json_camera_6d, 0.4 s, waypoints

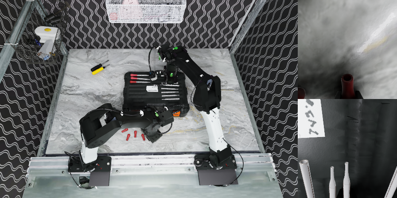R 114 -96 1026, 0 45 89, -1 -89 45, 7. L 9 197 953, -2 48 88, 62 69 -37, 13. Camera 944, 2 -48 -88
{"right": {"position": [0.114, -0.096, 1.026], "rotation": [-1.000, 0.007, -0.005, -0.009, -0.894, 0.447], "gripper": 0.007}, "left": {"position": [0.009, 0.197, 0.953], "rotation": [0.786, -0.533, 0.312, 0.617, 0.694, -0.370], "gripper": 0.013}}

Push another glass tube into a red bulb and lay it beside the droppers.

{"right": {"position": [0.112, -0.098, 1.028], "rotation": [-1.000, 0.004, -0.010, -0.008, -0.900, 0.436], "gripper": 0.000}, "left": {"position": [0.009, 0.197, 0.953], "rotation": [0.786, -0.533, 0.312, 0.617, 0.694, -0.370], "gripper": 0.000}}
